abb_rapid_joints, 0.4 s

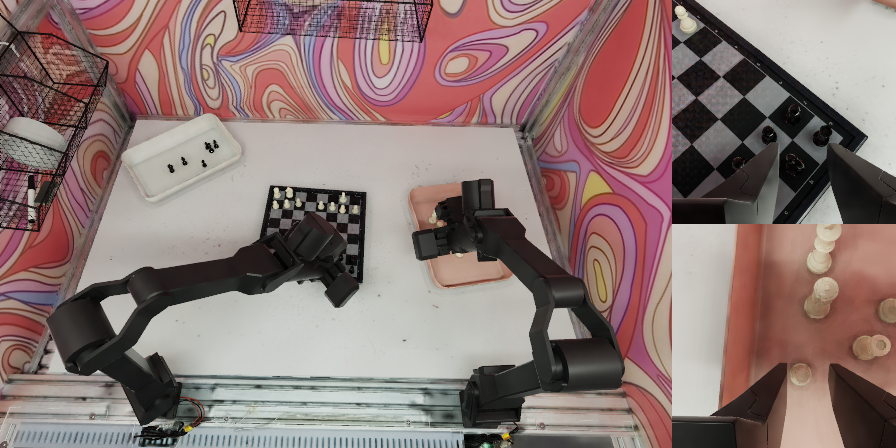R joints 4 88 50 -26 -4 -9, 344 -268 57, 43 10 -90, 24 -97 0, 20. L joints -50 95 54 -7 0 0, 272 -24 81, 43 -51 -75, -77 -64 0, 24. Camera -92 -19 848, 51 0 -86, 3 -100 2
T_ROB_R: MoveAbsJ [3.9,88.0,50.0,-25.9,-4.2,-8.8], vmax, fine, tool0;
T_ROB_R: g_MoveTo 20.2;
T_ROB_L: MoveAbsJ [-50.4,94.8,53.8,-7.1,-0.2,0.2], vmax, fine, tool0;
T_ROB_L: g_MoveTo 24.2;

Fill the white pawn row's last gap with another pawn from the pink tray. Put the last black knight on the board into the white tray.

T_ROB_R: MoveAbsJ [4.0,88.8,49.4,-24.5,-4.4,-8.8], vmax, fine, tool0;
T_ROB_R: g_MoveTo 20.8;
T_ROB_L: MoveAbsJ [-50.1,95.9,53.5,-5.6,0.1,-0.1], vmax, fine, tool0;
T_ROB_L: g_MoveTo 24.4;
